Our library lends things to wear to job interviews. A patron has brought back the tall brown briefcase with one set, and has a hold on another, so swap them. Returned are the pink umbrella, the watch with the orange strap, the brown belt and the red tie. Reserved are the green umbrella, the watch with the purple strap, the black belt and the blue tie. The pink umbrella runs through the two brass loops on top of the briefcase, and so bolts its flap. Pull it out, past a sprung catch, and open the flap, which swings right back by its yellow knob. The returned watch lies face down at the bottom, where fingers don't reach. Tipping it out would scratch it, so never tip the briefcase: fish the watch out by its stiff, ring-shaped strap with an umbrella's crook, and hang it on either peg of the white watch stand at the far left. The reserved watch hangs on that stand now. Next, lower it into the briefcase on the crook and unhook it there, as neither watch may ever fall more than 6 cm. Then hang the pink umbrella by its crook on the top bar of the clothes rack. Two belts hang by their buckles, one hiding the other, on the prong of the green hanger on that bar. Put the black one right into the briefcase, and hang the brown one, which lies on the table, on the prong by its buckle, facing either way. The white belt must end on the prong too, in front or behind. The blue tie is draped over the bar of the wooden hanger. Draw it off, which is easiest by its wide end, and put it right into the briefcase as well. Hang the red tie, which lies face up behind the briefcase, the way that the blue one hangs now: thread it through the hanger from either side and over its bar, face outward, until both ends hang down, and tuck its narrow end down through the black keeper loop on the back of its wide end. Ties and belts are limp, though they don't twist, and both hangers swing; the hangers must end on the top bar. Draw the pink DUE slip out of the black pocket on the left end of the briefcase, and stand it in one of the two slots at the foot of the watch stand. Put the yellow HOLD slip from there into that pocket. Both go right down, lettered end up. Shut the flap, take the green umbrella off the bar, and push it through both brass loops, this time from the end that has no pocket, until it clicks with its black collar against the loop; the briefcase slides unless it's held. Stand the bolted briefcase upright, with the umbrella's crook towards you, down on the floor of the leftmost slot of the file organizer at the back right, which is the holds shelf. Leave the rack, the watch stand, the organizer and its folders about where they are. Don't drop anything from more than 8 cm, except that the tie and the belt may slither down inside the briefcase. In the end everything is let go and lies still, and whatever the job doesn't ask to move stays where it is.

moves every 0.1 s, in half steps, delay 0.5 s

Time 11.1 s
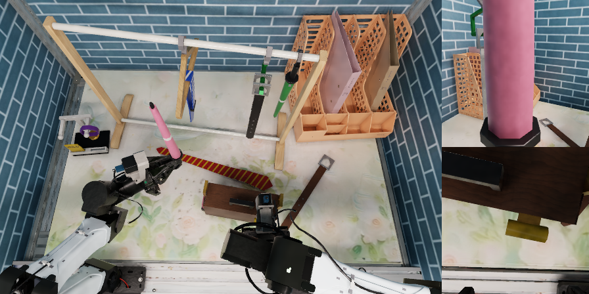C567 R526683270503593537600497500059 L474659309587481545546500411013

R509480507506504501500
R507486505
R504496502
hold
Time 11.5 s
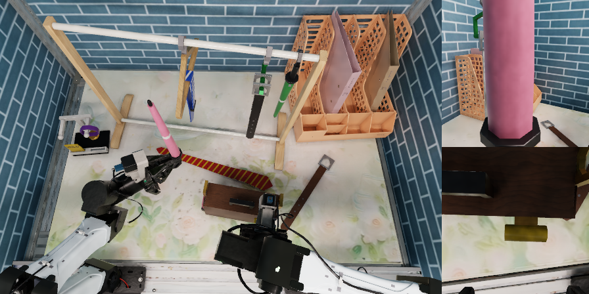C567 R527683270506592538599499486059 L473658309587480546547499412013

hold
hold
hold
R495512509503498506500
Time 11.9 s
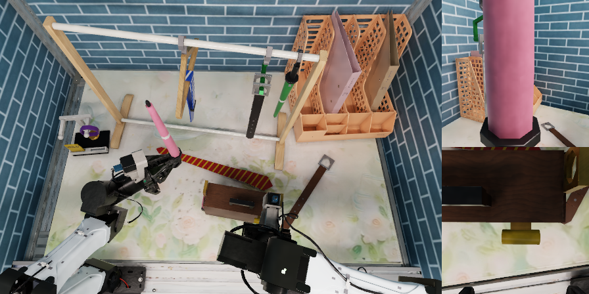C567 R528680271506591541599501484059 L473657309586479546547500412013

R490524519503496510500
R491542527503496510500
R490552533503496508500
R489562531502496504500
R493566531500498502500
R496552521500500498500
R497536512498500496500
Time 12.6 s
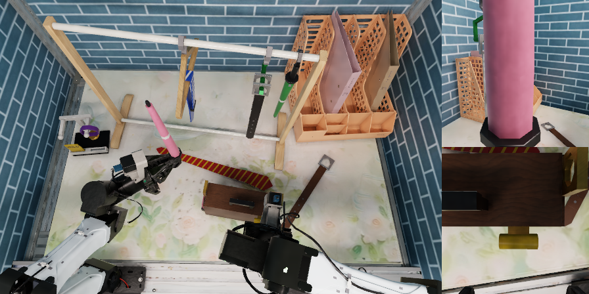C567 R529681273505591542599502483059 L473657309586479546547500412013

R493522507
R496518504
R498516502
R498516500
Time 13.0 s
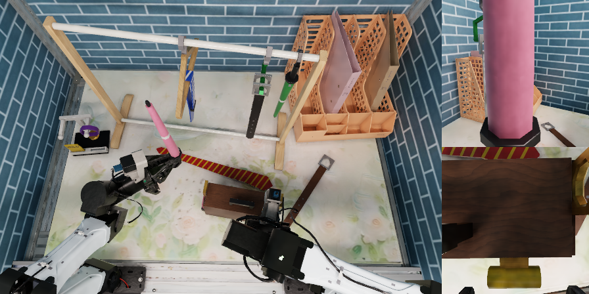C567 R531691277507590542598501481059 L473657309586479546547500412013

R498516500
R498516500
R500514500
R498508500
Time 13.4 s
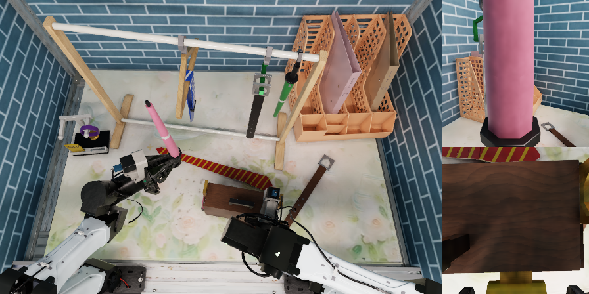C567 R530692278507590542598501481059 L473657309586479546547500412013

R498504500500500500460
R498502498500500500460
R500502498500500500461
R502502498498500500465
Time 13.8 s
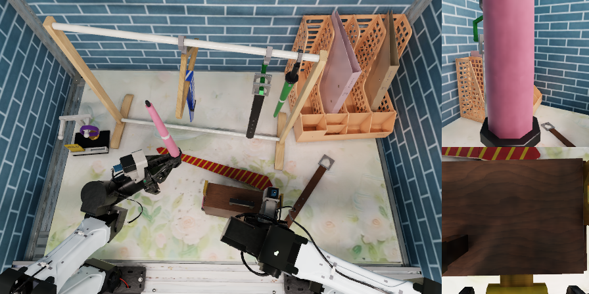C567 R530693278508590542598500482059 L473657309586479546547500412013

R502502498498500500465
R502502498500500500465
R507484495498500496490
R515466492495500493490
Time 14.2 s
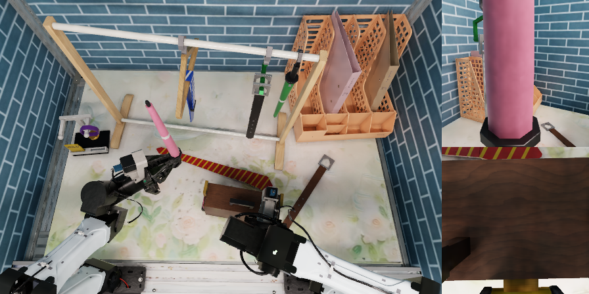C567 R529694278508590542598500482035 L473657309586479546547500412013

R514452496495498493490
R514442498495498494490
R513444505495496494490
R513444509495496494490
R512446513495496494490
R512448515496496496490
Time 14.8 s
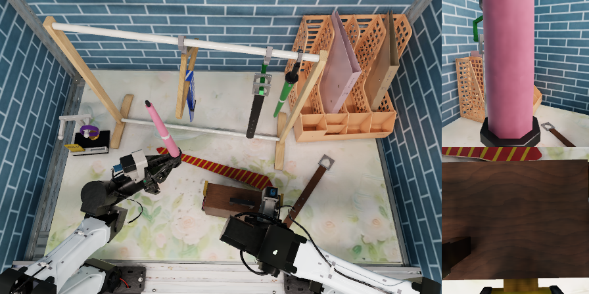C567 R529691278508590542598500482035 L473657309586479546547500412013

R510452519496494496490
R510452521496494498490
R509456525496494498490
R509458529496494498490
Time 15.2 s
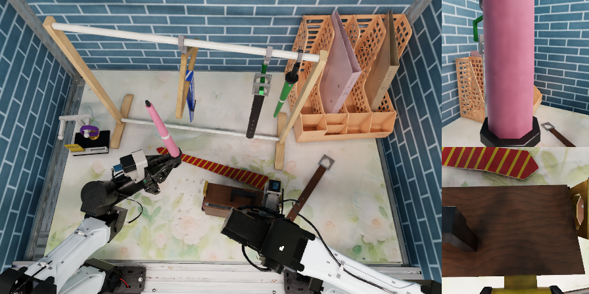C567 R530684281508590542598500482035 L473657309586479546547500412013

R502462538498492502490
R497462545502492504490
R497466549504492504490
R498468553504492504490
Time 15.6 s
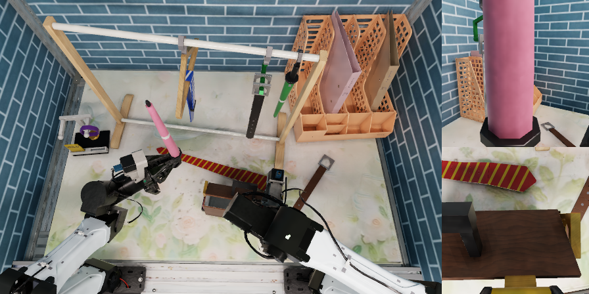C567 R531677286508591542598500482035 L473657309586479546547500412013

R496474555507492505490
R496478555507492505490
R496486553507494505490
R496492553505494506490
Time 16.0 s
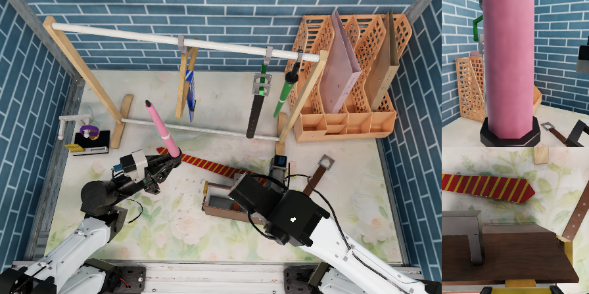C567 R532674292508591541598500481035 L473657309586479546547500412013

R501502544502496502490
R504512534498498500490
R504506518
R503500508500498500490
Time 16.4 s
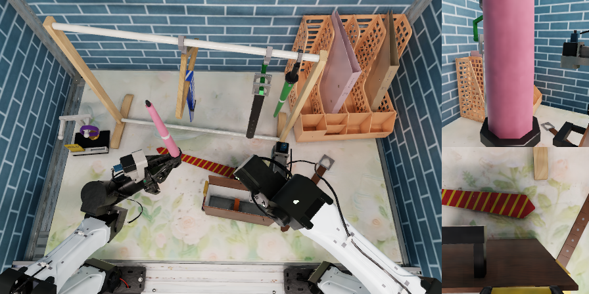C567 R533673300508591541598500481035 L473657309586479546547500412013

R502498500500498500523
R502498500500498500523
R502498500500498500521
R500494500
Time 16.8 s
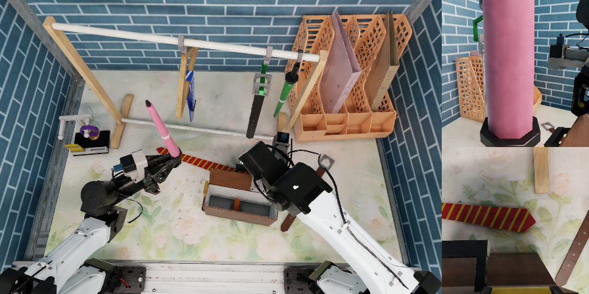C567 R534675307508591541598500481035 L473657309586479546547500412013

R500494500
R500494500
R506474485500502498500
R514454468499504492500
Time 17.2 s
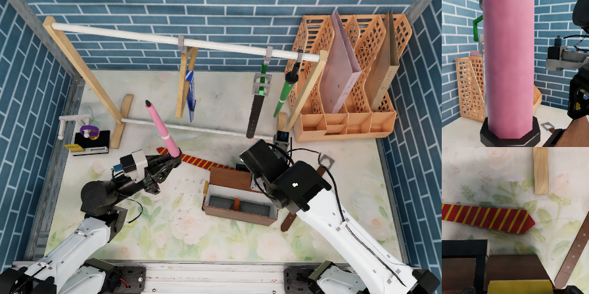C567 R534676307508591541598500482057 L473657309586479546547500412013

R505406459510494499493
R495368458523484503493
R482358468539464510495
R475360479550446510500
R475388479549436506500
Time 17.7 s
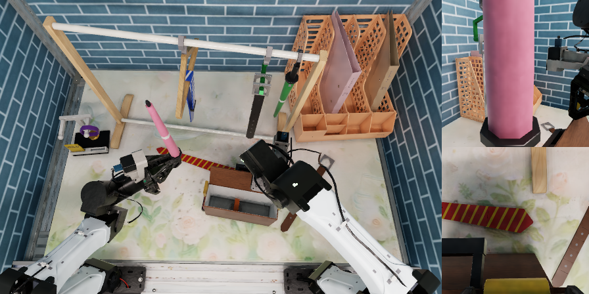C567 R535675306509591540598498482057 L473657309587479546547500412013

R464404482547432509500
R454406485548430511500
R446406484548428513500
R436388489550428518500
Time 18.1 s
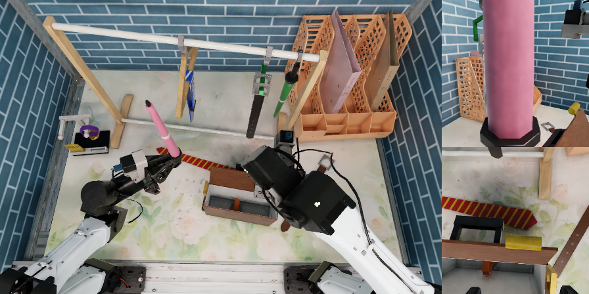C567 R533657300500586551600503494051 L473657309587479546547500412013

R430372490553428524500
R411376500549428527500
R394380510546428529500
R377376514542426533500
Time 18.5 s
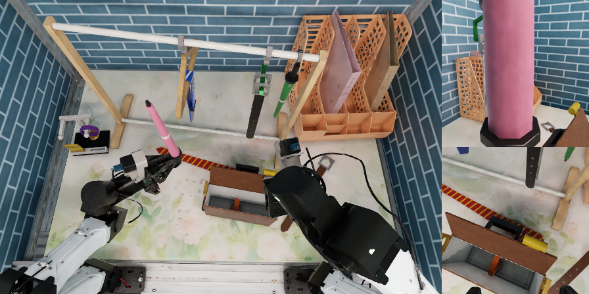C567 R530641295476572566595504530050 L473657309587479546547500412013

R365374517540424536500
R361372518539424538500
R365370515539424540500
R381380516534434536500
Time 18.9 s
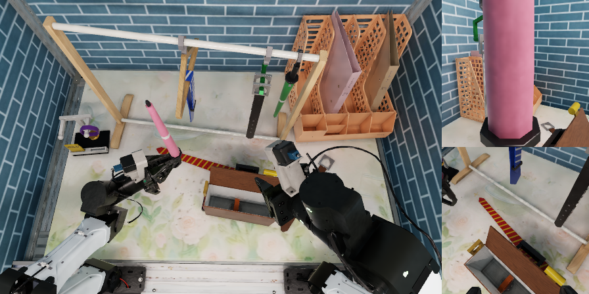C567 R522630294452558566582503557050 L473657309587479546547500412013

R395390516530444533500
R423420511523460526500
R447446508516472518500
R472462499512482515500
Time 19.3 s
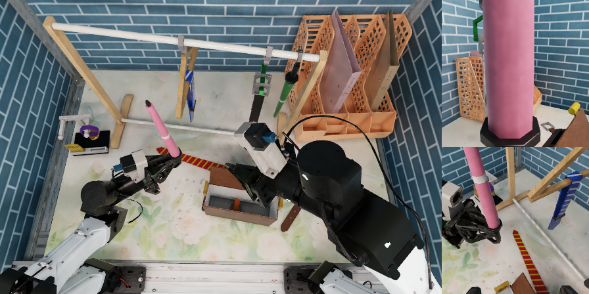C567 R504618299427543553560503580050 L473657309587479546547500412013

R484460498512488513500
R489460495512492513500
R489462495511492511500
R489464495509494511500
